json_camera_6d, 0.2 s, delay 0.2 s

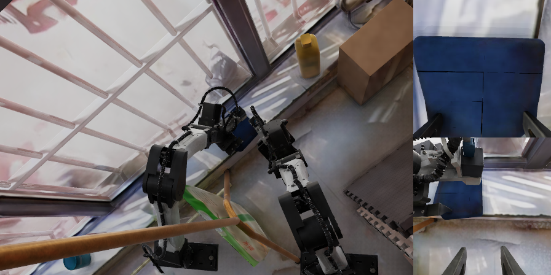R 193 -6 1321, -18 -31 93, 73 -68 -8, 40. L 83 -10 1462, 46 0 89, 65 68 -34, 90. Camera 1429, -28 -17 -95
{"right": {"position": [0.193, -0.006, 1.321], "rotation": [-0.660, -0.666, -0.346, 0.729, -0.679, -0.084], "gripper": 0.040}, "left": {"position": [0.083, -0.010, 1.462], "rotation": [0.606, -0.730, -0.316, 0.647, 0.683, -0.339], "gripper": 0.090}}

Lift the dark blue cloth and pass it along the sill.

{"right": {"position": [0.191, -0.008, 1.320], "rotation": [-0.657, -0.662, -0.361, 0.731, -0.676, -0.093], "gripper": 0.040}, "left": {"position": [0.088, 0.010, 1.485], "rotation": [0.634, -0.727, -0.262, 0.636, 0.684, -0.357], "gripper": 0.050}}
